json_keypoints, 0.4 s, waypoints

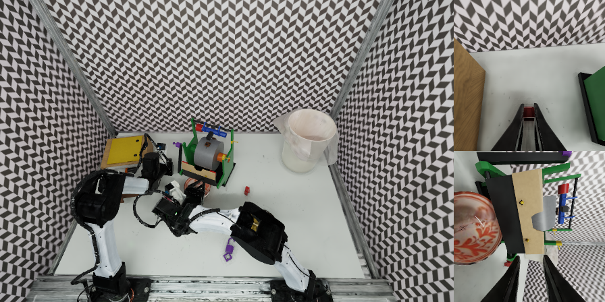R 333 41 149, 93 -30 -19, 15 -16 98, 35. L 524 228 45, 87 -11 -49, -13 -99 0, 15. Camera -103 -68 887, 63 2 -78, 1 -100 -1
{"right": {"points": [220.9, 77.3, 172.0, 328.8, 45.3, 122.2, 337.0, 36.6, 175.5]}, "left": {"points": [419.8, 240.9, 104.1, 521.5, 210.3, 45.3, 525.9, 245.4, 45.5]}}

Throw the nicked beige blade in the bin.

{"right": {"points": [220.9, 77.3, 172.0, 328.7, 45.4, 121.6, 337.1, 36.6, 176.0]}, "left": {"points": [418.8, 240.5, 102.7, 518.1, 197.4, 42.8, 525.7, 257.1, 42.7]}}
